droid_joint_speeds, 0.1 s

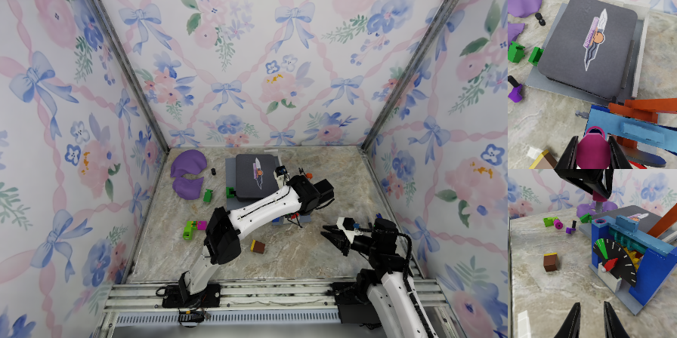R joints -8 27 12 -20 -63 -33, 180 -180 158, 49 83 -26, 86 -51 0, 23. L joints -63 122 123 -86 -42 -81, 293 -18 217, 62 25 -75, 34 -94 -3, 27. Camera -116 85 900, 62 -1 -78, -1 -100 0

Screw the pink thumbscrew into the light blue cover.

[0.00, 0.00, 0.00, 0.00, 0.00, -0.01, 0.75, 0.00, -0.04, -0.06, 0.06, -0.01, 0.03, 0.84]
